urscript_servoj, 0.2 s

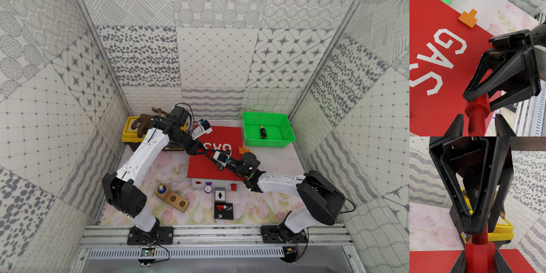R joints 43 89 38 55 -20 -27, 290 43 246, 45 89 6, 78 -43 46, 25. L joints -24 93 99 -72 37 30, 289 72 279, 5 -69 -72, -88 -37 29, 34. Camera -132 80 886, 63 -2 -77, -1 -100 2
servoj([0.7591, 1.5550, 0.6699, 0.9517, -0.3490, -0.4664]) # right
rq_move(183) # right
servoj([-0.4126, 1.6267, 1.7337, -1.2537, 0.6399, 0.5152]) # left
rq_move(160) # left

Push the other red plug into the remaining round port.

servoj([0.7701, 1.5474, 0.6639, 0.9572, -0.3294, -0.4622]) # right
rq_move(255) # right
servoj([-0.3602, 1.6249, 1.7965, -1.3652, 0.6519, 0.5709]) # left
